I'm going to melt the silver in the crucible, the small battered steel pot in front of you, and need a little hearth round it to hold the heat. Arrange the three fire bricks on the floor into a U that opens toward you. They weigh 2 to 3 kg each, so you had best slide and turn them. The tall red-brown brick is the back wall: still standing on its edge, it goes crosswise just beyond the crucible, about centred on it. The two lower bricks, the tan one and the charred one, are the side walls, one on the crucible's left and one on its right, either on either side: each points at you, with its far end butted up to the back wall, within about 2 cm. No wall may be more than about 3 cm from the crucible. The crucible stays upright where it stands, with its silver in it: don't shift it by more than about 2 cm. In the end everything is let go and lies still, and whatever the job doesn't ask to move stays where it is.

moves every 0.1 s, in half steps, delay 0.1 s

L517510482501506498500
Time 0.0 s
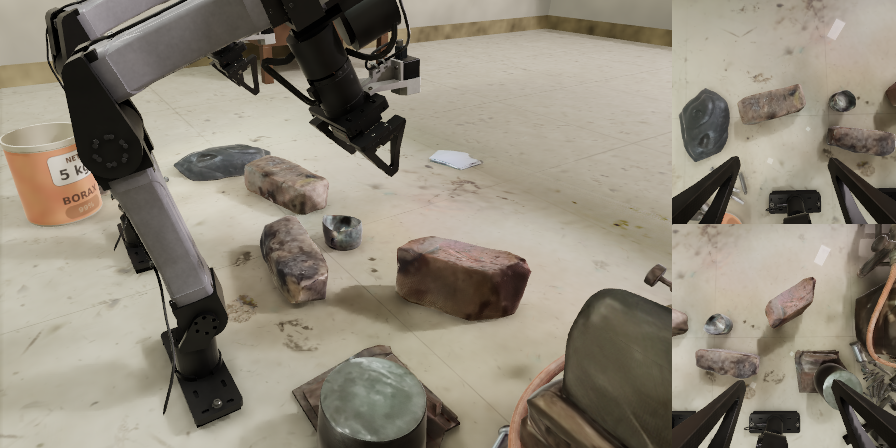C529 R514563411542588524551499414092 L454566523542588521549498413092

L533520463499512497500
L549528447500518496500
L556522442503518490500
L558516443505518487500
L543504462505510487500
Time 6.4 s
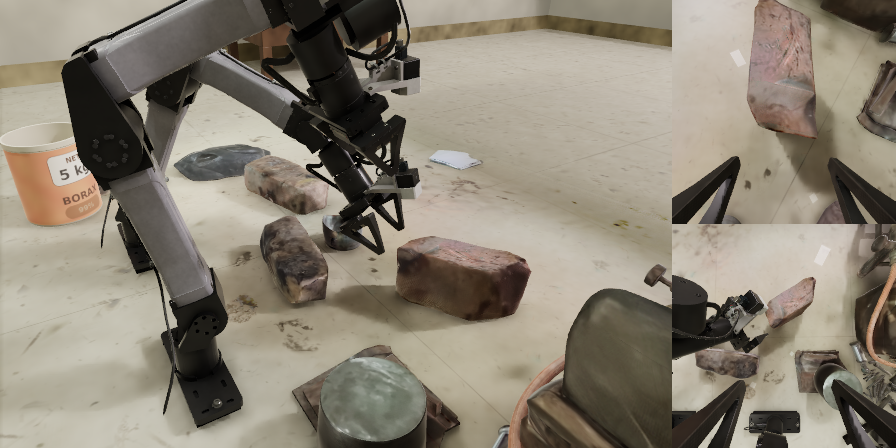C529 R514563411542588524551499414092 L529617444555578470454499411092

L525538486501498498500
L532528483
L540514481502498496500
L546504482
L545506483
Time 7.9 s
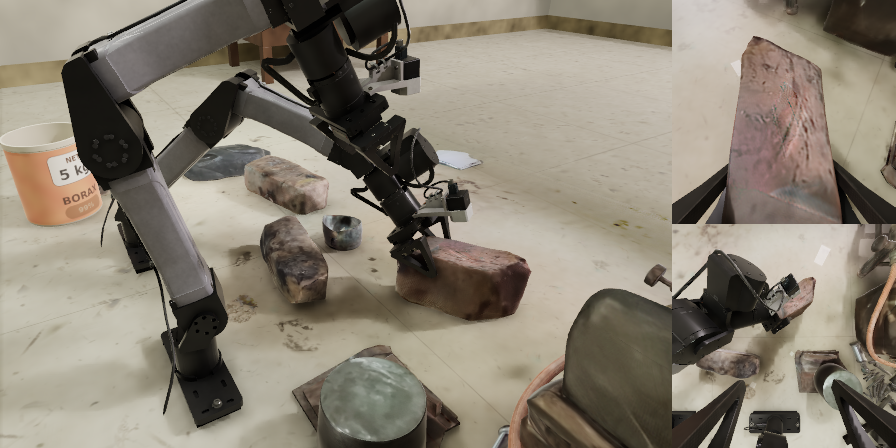C529 R514563411542588524551499414092 L550621433559575468452500412083

L485518537510490510460
L484506564514484508460
L481494590520480506460
L478482609524478506490
L477482619522490505490
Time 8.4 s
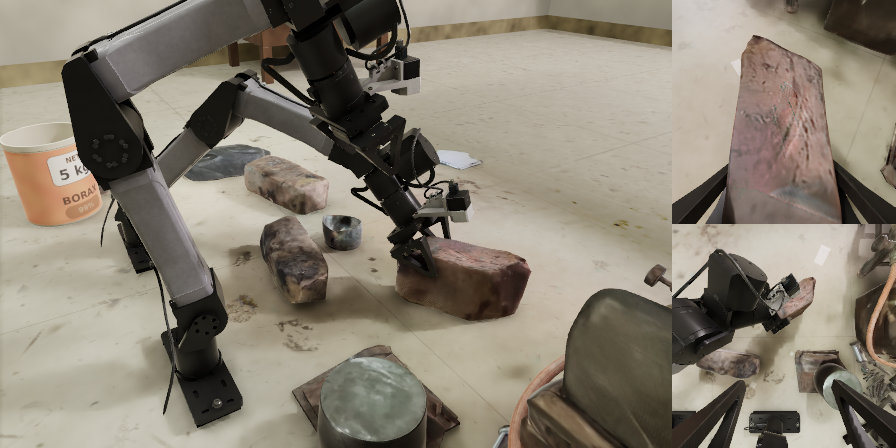C529 R514563411542588524551499414092 L550621433559575469452500412083

L476482630523500508490
L475484643523510508490
L475484652524516506490
L478482643524506506490
L480484646524504506490
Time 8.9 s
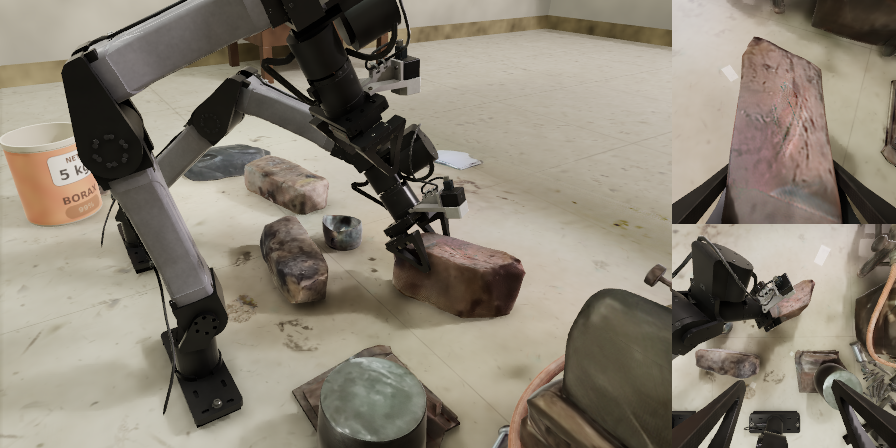C529 R514563411541588524551499414092 L548621438553574459439500421083

L481484649524504506490
L484476648521510502490
L488468648517512498490
L492468646515512497490
L495468640515512497490
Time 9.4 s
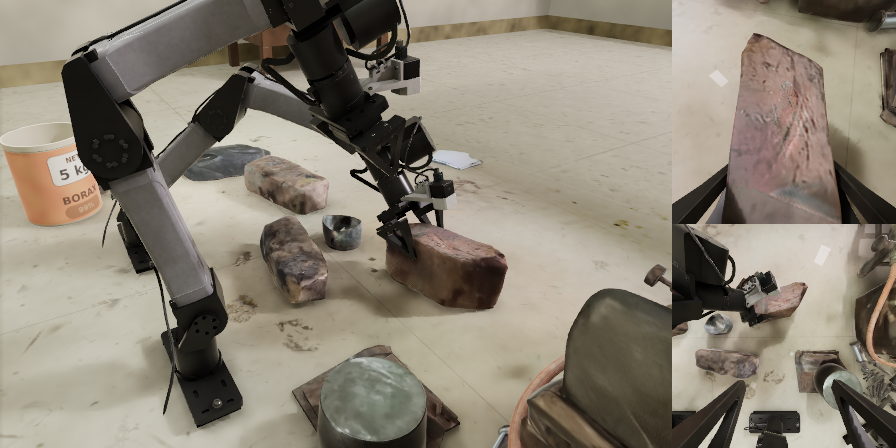C529 R514563411541588524551499414092 L545621447545576453427500431082

L498466635514510494490
L496466634514508494490
L495466636513506493490
L492464637514506494490
L492464637515504492490
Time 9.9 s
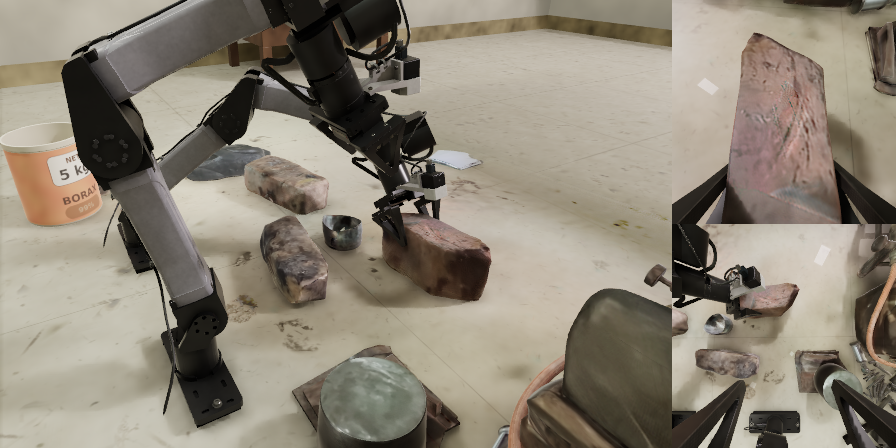C529 R514563411541588524551499414092 L544621455538576447419499441082

L491462636514504491490
L487462634514502491490
L486460636514502491490
L483460634514500491490
L482460631514500491490
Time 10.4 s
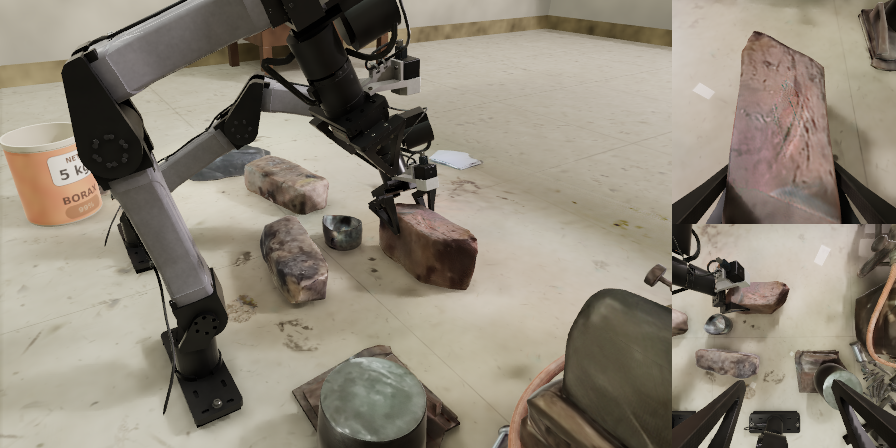C529 R514563411541588524551499414092 L542621466533577445414500449082

L479460627514500491490
L476460625514498491490
L473458622513498493490
L471458621513496493490
L468458619513496493490
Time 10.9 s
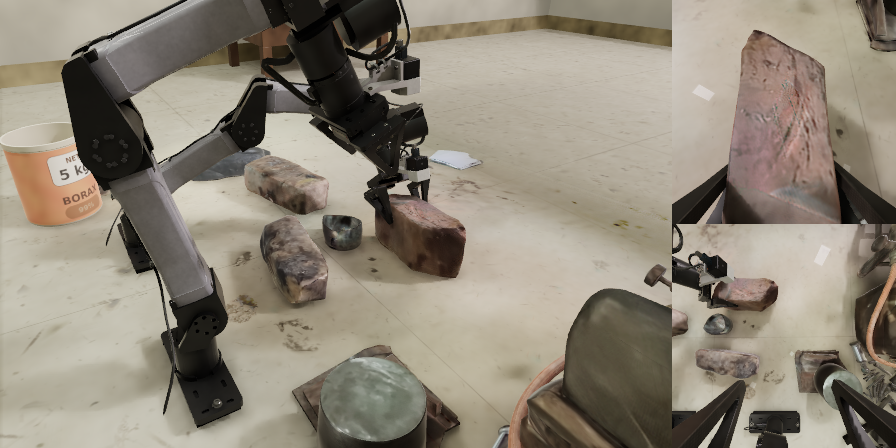C529 R514563411541588524551499414092 L540621477532577445413501452082

L466456618513496493490
L461458620514494496490
L456460620515494497490
L453460618517492498490
L449462616517492498490
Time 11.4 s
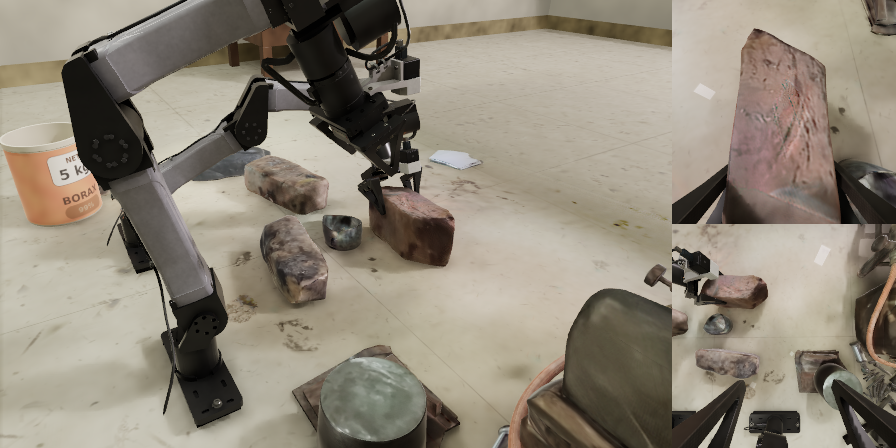C529 R514563411541588524551499414092 L537621487532578445413502452082

L447458612517492498490
L444454613516492500490
L439452617516490500490
L435448622514488499490
L428446618513486500490
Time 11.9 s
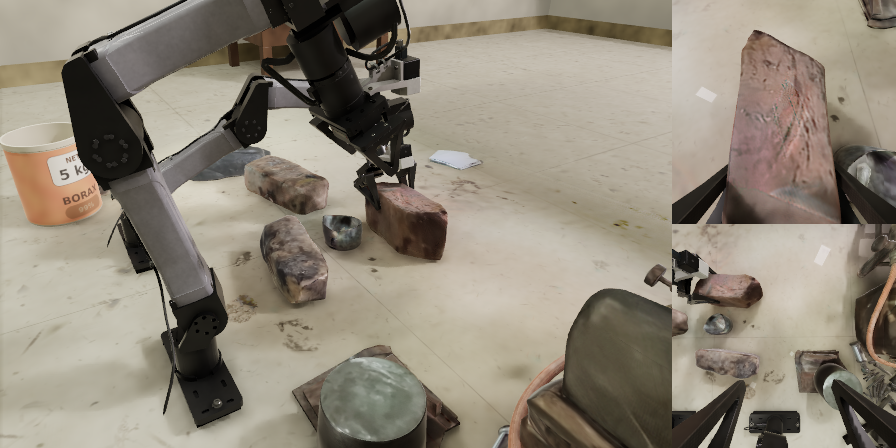C529 R514563411541588524551499414092 L536621491533576444412503453082

L425444610513488500490
L423442602512488502490
L421440592511490501490
L419438579511490501490
L419438570508490502490
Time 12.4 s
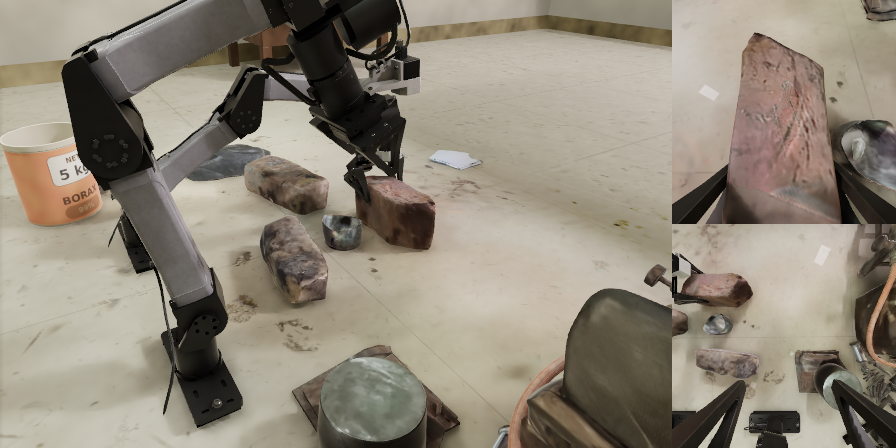C529 R514563411541588524551499414092 L530621500535575444413504451082

L424434561508490502490
L430434553505492503490
L432458545506492510490
L433478541508492515490
L430494542509492521490
